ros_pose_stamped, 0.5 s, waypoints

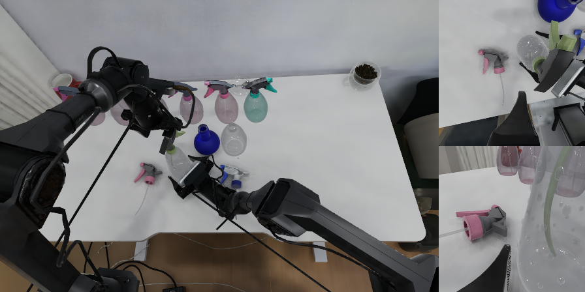R 361 202 28, 62 74 -26, 76 -65 0, 85. L 358 207 253, 0 0 -100, -26 -96 0, 61. Camera 2 -1 850, 47 9 -88, 0 -100 -10
right_pose: {position: {x: 0.3606, y: 0.2019, z: 0.0283}, orientation: {x: -0.721, y: -0.335, z: -0.552, w: 0.254}}
right_gripper: {position: 0.0855}
left_pose: {position: {x: 0.3578, y: 0.2075, z: 0.2529}, orientation: {x: -0.991, y: 0.133, z: 0.001, w: 0.002}}
left_gripper: {position: 0.0609}

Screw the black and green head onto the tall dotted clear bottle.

right_pose: {position: {x: 0.3600, y: 0.2035, z: 0.0310}, orientation: {x: -0.711, y: -0.334, z: -0.561, w: 0.262}}
right_gripper: {position: 0.0588}
left_gripper: {position: 0.0615}
